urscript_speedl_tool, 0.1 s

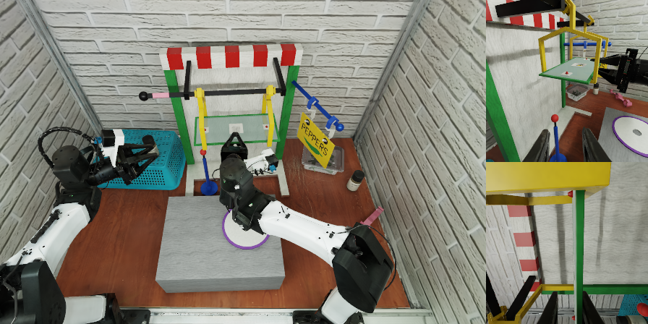R -17 543 512, 3 -3 100, -3 100 3, 21. L -248 556 475, 87 -3 49, 49 0 -87, 31. Camera 903, 1 78 62, 100 -1 0

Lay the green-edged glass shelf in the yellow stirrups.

speedl(in_tool([-0.002, -0.002, -0.018, 0.00, 0.00, 0.00]), a=5) # right
rq_move(192) # right
speedl(in_tool([0.000, 0.000, 0.000, 0.00, 0.00, 0.00]), a=5) # left
rq_move(166) # left
